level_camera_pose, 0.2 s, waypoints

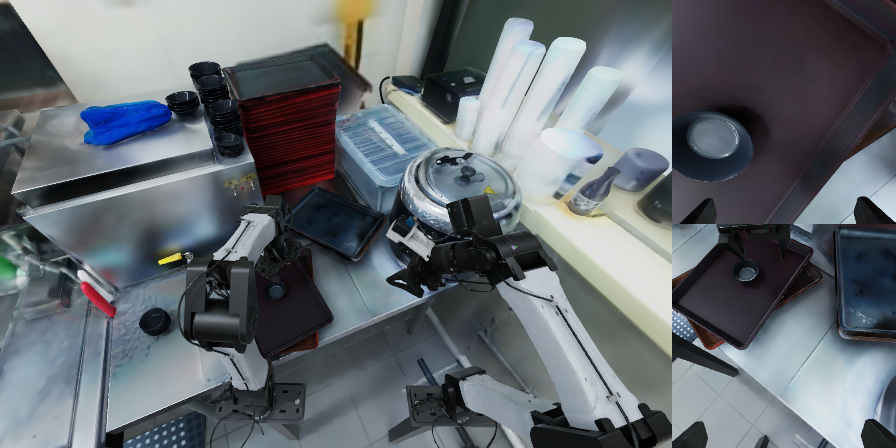R 147 536 339, -61 72 32, 47 1 88, 86. L -137 723 445, 8 99 10, 52 -12 84, 80. Camera 829, 1 76 65, 100 -2 0
R537634335439572532547501588086 L466681361508599510552488584080

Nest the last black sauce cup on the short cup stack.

R537634335439572532547501588087 L460678354501600501553498585088
